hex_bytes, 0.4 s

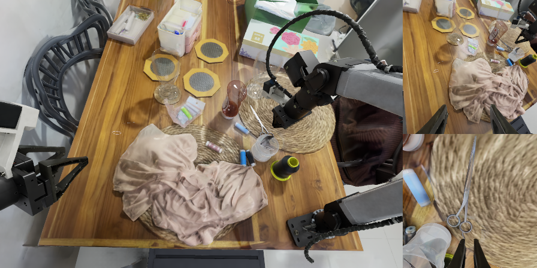R 286 533 319, -8 99 7, 85 3 52, 12. L -196 345 121, 46 59 66, 88 -25 -39, 54. Camera 596, 8 89 45, 100 -9 0

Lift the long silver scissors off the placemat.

7FC7ED8A281279A80BDD28008008008008008006F6
